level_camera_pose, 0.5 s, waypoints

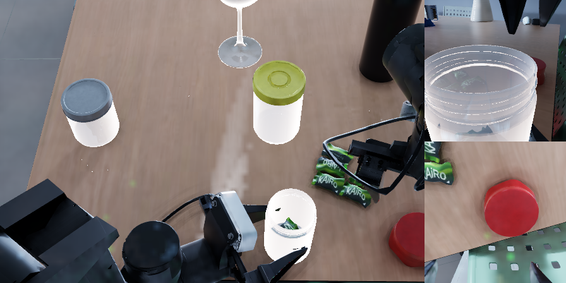R 207 599 331, 0 100 -3, 92 -1 -38, 72. L 60 662 333, 92 3 39, 39 2 -92, 63. Camera 705, -4 81 59, 100 5 0
R552650333500600497592499462072 L515666333592503539539502408063

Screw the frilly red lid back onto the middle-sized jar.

R560658333498600496594501465087 L515666333592505539539500408023
